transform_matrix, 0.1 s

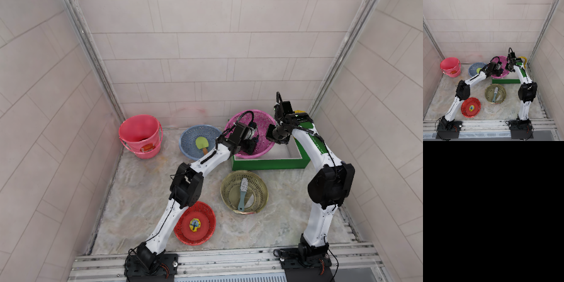R 467 -240 210, 42 4 -91, 33 93 19, 12. L 488 -162 149, 48 -66 -59, 70 68 -20, 26. Camera -126 82 909, 65 -3 -76, -4 -100 1
right matrix: -0.845 0.328 0.422 0.467 0.378 0.925 0.037 -0.240 -0.378 0.190 -0.906 0.210; gripper: 0.012
left matrix: -0.529 0.703 0.475 0.488 0.319 0.684 -0.656 -0.162 -0.786 -0.195 -0.586 0.149; gripper: 0.026

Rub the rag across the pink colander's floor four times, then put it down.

right matrix: -0.815 0.294 0.500 0.470 0.384 0.919 0.086 -0.231 -0.434 0.262 -0.862 0.241; gripper: 0.000
left matrix: -0.576 0.698 0.425 0.473 0.347 0.679 -0.647 -0.158 -0.740 -0.225 -0.634 0.137; gripper: 0.000
